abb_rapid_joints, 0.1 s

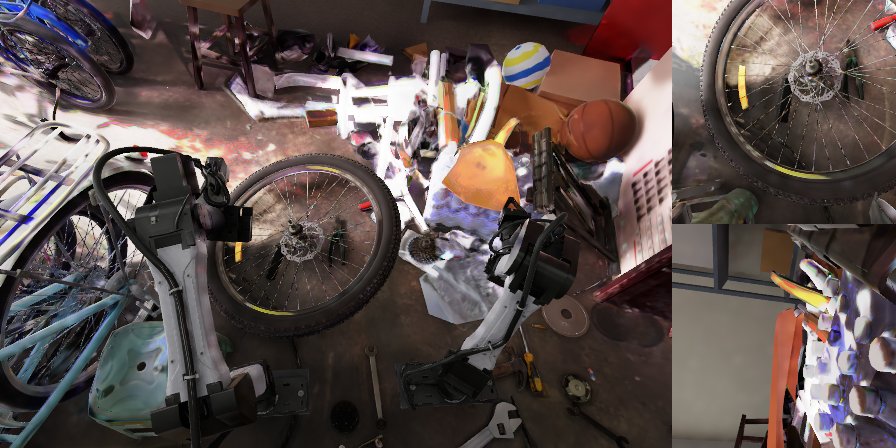R joints -35 121 43 74 -18 80, 439 -461 297, 96 -29 -6, -10 -12 -99, 3. L joints 12 73 93 -77 10 17, 282 248 503, 56 -6 -82, -13 -99 -2, 89. Camera -113 42 1089, 54 -2 -84, -5 -100 -1
T_ROB_R: MoveAbsJ [-35.5,121.4,42.9,74.4,-18.2,80.4], vmax, fine, tool0;
T_ROB_R: g_MoveTo 3.5;
T_ROB_L: MoveAbsJ [12.1,73.3,93.3,-77.5,10.5,17.1], vmax, fine, tool0;
T_ROB_L: g_MoveTo 88.7;

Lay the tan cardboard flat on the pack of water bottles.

T_ROB_R: MoveAbsJ [-34.7,128.9,44.7,78.9,-15.3,80.9], vmax, fine, tool0;
T_ROB_R: g_MoveTo 16.2;
T_ROB_L: MoveAbsJ [12.7,75.8,96.1,-77.9,12.1,17.6], vmax, fine, tool0;
T_ROB_L: g_MoveTo 89.8;
